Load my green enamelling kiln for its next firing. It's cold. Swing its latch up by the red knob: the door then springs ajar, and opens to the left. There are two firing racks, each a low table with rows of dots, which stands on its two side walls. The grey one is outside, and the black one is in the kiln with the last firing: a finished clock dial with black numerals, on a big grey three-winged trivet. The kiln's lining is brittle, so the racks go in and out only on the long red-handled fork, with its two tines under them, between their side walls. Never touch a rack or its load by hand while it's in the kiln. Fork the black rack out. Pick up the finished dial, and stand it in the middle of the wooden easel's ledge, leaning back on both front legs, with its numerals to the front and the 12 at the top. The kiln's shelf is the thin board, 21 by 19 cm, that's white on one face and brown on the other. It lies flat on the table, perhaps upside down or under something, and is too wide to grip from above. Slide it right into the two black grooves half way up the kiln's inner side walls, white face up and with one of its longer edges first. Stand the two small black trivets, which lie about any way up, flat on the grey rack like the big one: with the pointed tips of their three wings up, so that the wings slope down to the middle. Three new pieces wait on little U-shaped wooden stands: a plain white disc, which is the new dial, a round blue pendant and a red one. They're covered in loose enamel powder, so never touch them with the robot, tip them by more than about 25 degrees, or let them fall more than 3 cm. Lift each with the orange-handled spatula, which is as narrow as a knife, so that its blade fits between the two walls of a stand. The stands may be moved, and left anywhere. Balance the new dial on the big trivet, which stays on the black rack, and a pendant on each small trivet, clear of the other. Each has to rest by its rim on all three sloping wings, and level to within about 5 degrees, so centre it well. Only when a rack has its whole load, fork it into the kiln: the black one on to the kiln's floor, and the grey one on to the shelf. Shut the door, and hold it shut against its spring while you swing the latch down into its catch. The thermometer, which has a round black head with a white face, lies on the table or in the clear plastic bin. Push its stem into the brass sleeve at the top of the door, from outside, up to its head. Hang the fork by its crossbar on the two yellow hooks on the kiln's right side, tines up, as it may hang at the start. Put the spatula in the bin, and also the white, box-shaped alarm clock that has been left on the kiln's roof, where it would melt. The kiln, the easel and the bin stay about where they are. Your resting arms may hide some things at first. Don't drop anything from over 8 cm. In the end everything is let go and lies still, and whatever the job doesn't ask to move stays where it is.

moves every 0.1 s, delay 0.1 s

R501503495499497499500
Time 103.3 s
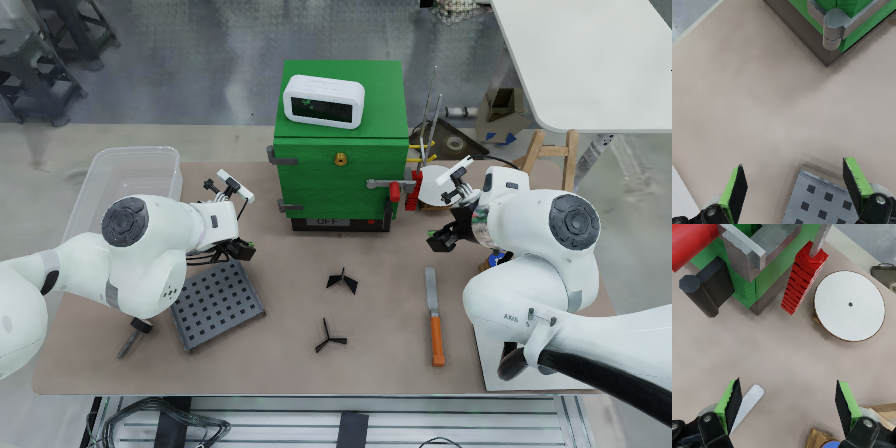C556 R555683374479581555578480559086e607587242 L447696375519586548582513444087e399586252

R502506489497495497500
R505511479495491495500
R506514473493487493500
R507517469492485493500
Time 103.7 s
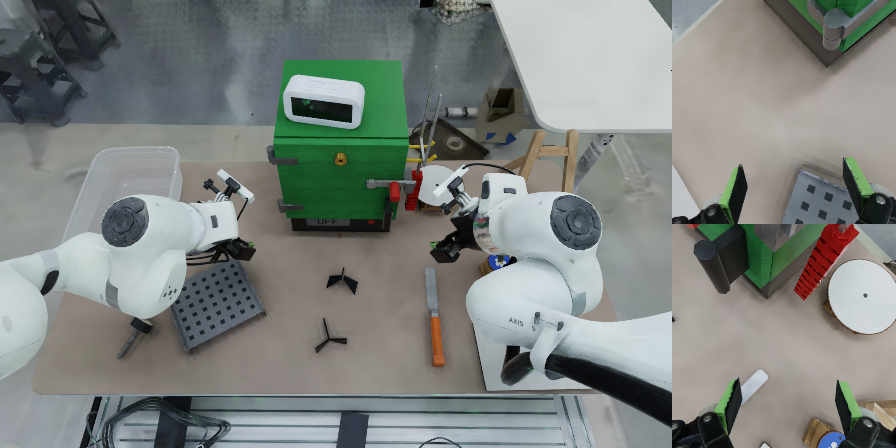C556 R557688367479586547568479570086e610587240 L447696375519586548582513444087e399586252

R506516470492485493500
R503509482496492496500
R504509481496492495500
R506515475494487493500
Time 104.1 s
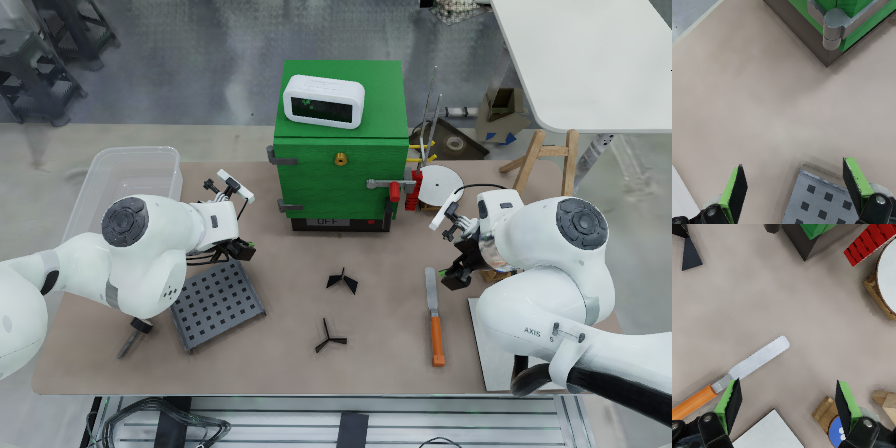C556 R559694357480591536554480582086e614588237 L447696375519586548582513444087e399586252

R505510480495492495500
R504507483496492496500
R506514475493487493500
R504512480494491495500
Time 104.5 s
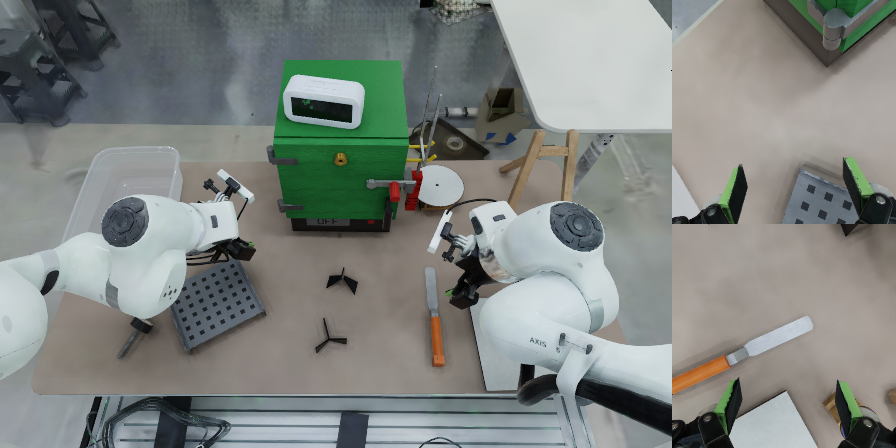C556 R561700347484596523537484592086e616588235 L447696375519586548582513444087e399586252

R505508483496492496500
R506514476494487493500
R504511480495492495500
R504507484497493496500
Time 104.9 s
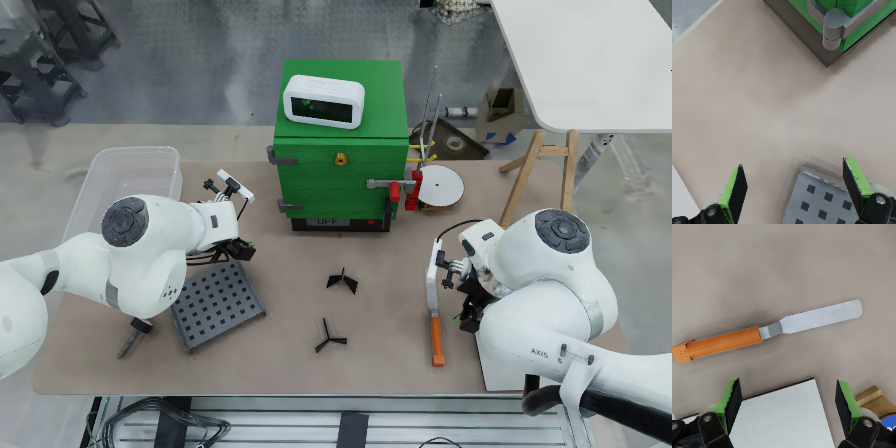C556 R562705339488598514524489596086e618589235 L447696375519586548582513444087e399586252

R506510480495489495500
R505511479495491495500
R503507487497493496500
R504507488497493496500
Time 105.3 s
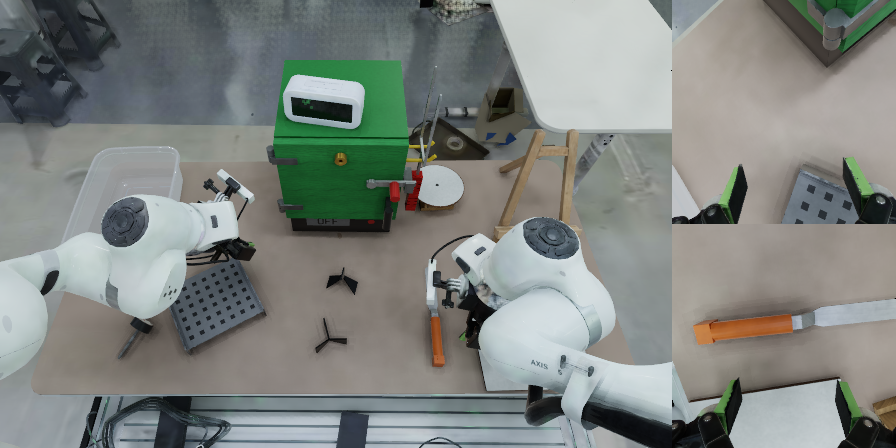C556 R564708332494600507510494599086e618589235 L447696375519586548582513444087e399586252

R503507488497494497500
R502505491498496497500
R502504492498497497500
R500503495499497498500
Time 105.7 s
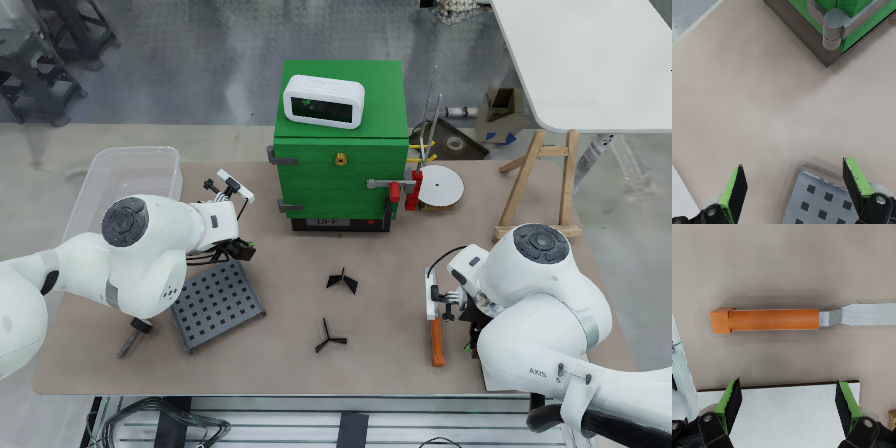C556 R565711327498600503503497600086e619589235 L447696375519586548582513444087e399586252

R501502496499497499500
R502503495499497499500
R502504494498497498500
R501503495498497498500
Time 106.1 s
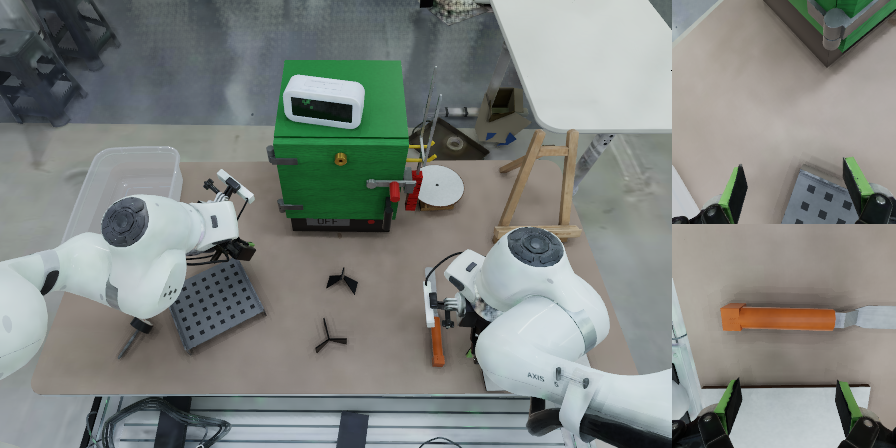C556 R565712325499600501499499600086e618589235 L447696375519586548582513444087e399586252

R500501498
hold
hold
hold
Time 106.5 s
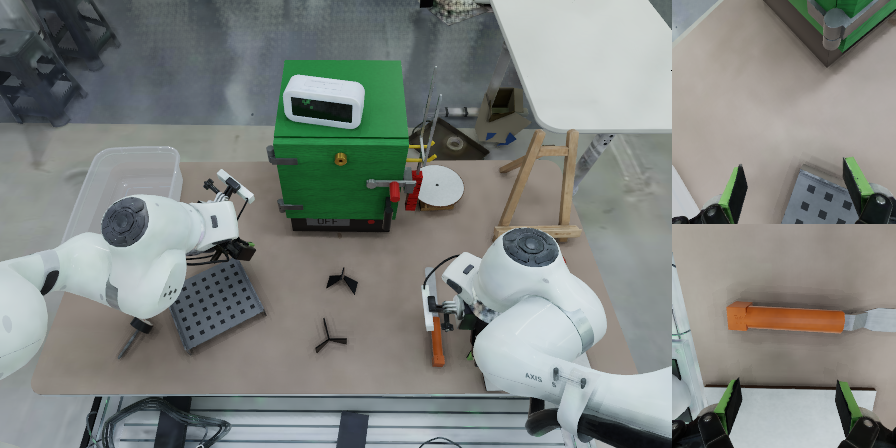C556 R565713325500600499498501600086e618588237 L447696375519586548582513444087e399586252

hold
R500506500
R500513501
R500517502
R501516502501500501500
R504511501
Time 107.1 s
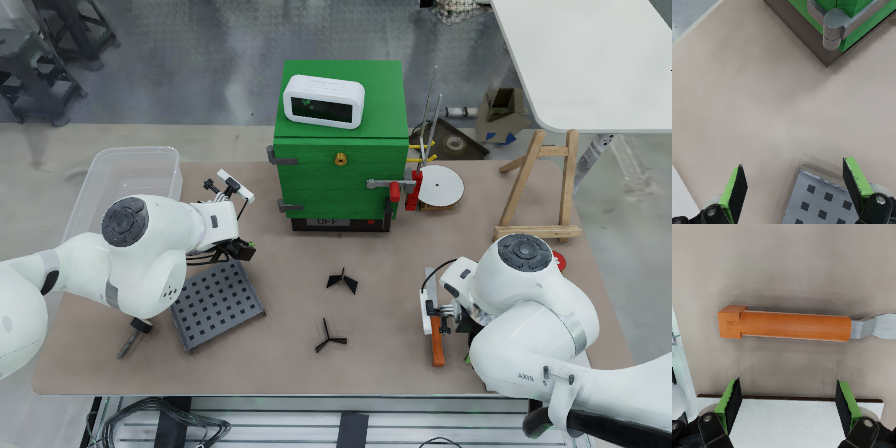C556 R565718325500600499498501600086e616588240 L447696375519586548582513444087e399586252

R507510500
R510506501
R511503502
R516501501
